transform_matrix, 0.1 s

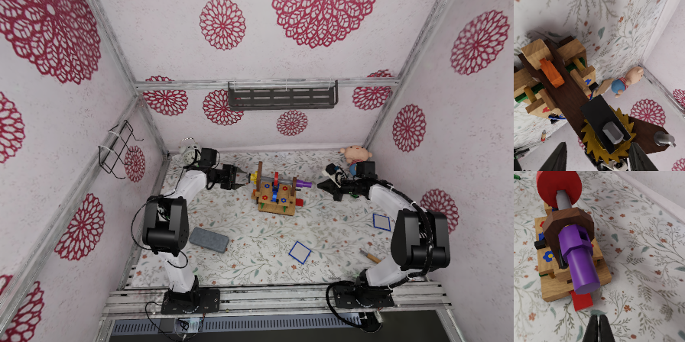R 381 -207 166, 43 75 -50, 87 -50 1, 0. L 430 118 169, 30 -77 -56, 78 -14 62, 48. Camera -133 65 891, 64 -1 -77, -3 -100 -1
right matrix: 0.245 0.868 0.432 0.381 0.441 -0.497 0.748 -0.207 0.863 0.007 -0.505 0.166; gripper: 0.000
left matrix: 0.555 0.775 0.301 0.430 0.619 -0.142 -0.773 0.118 -0.556 0.615 -0.559 0.169; gripper: 0.048

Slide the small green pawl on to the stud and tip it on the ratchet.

right matrix: 0.244 0.868 0.432 0.381 0.441 -0.496 0.748 -0.207 0.864 0.008 -0.504 0.166
left matrix: 0.587 0.747 0.313 0.424 0.605 -0.147 -0.783 0.132 -0.538 0.649 -0.538 0.196
